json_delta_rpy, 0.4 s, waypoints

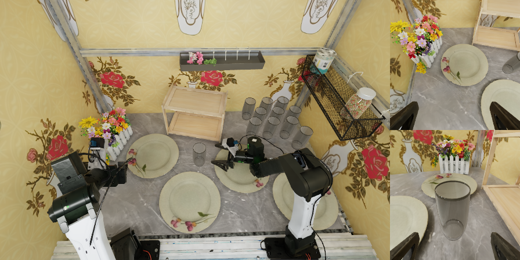R 372 -37 108, 26 95 -17, 96 -27 0, 90. L 204 339 318, 79 -2 -61, -2 -100 0, 89. Camera -125 61 887, 64 0 -77, -2 -100 -1

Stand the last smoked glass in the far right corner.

{"right": {"position": {"x": 20.1, "y": 83.2, "z": -17.7}, "rotation": {"roll": -0.6, "pitch": 1.1, "yaw": 0.5}, "grip": 1.00}, "left": {"position": {"x": -0.8, "y": -3.3, "z": 1.8}, "rotation": {"roll": -0.4, "pitch": -0.3, "yaw": -1.1}, "grip": 1.00}}
